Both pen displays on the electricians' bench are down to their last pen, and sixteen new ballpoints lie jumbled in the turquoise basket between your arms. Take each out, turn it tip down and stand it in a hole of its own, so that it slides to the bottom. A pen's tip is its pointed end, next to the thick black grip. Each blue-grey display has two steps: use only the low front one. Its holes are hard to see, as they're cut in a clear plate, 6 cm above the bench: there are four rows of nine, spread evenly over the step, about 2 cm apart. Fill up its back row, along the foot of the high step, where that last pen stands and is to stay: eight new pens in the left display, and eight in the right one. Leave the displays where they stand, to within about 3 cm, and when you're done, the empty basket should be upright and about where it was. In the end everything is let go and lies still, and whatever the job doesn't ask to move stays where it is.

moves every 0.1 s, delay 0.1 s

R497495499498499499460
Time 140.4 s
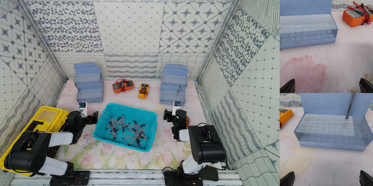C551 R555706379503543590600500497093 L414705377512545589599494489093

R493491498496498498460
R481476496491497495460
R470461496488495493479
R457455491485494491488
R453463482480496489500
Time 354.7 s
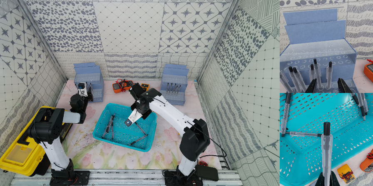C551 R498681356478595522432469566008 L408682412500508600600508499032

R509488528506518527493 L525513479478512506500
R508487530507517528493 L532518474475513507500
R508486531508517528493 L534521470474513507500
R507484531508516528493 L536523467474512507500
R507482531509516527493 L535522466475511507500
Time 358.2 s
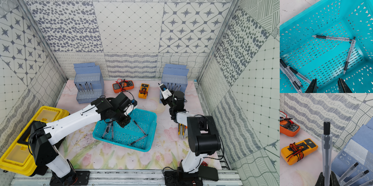C551 R537682404469521593586464537008 L480683345529593522568496427032

R521483517511519521493 L521521466478507509500
R518483514511519521493 L519524466478508509500
R515481511511516517493 L509523471481505509500
R511481509511514516492 L505521476482505509500
R511484509511513515493 L504519479484505508500
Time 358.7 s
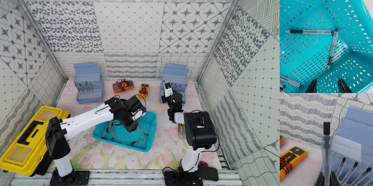C551 R542682408485513598597480517008 L489688336524597503561487422032

R510487509510512514493 L504519482484505507500
R508486508509510512493 L501518482486505507500
R507483508510508510493 L500516484487505507500
R506482509510507508493 L499515485487506507500
R506483511510505506493 L499515486487506506500
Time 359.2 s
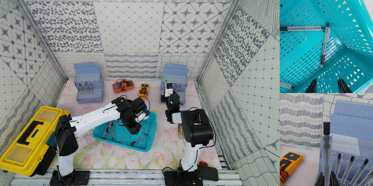C551 R544685410495511599599491506008 L492692333521597493559481421032

R505485511510505506493 L498517486487506507500
R504483509510503505493 L496514487489505507500
R503482507510503504493 L496512489490504506500
R502481507509502503493 L495511489490503506500
R502480506509501503493 L495510490491503505500
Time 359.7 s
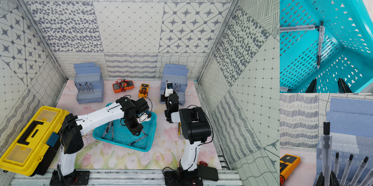C551 R545686412498510599600493503008 L493694331519597486555477420032

R501481506509501502493 L495510491492502505500
R501482505509501502493 L494509492493502505500
R501482505509501502493 L494509492493501506500
R501481504509501502493 L494509492493501506500
R501481504509501502493 L494509493493501505500
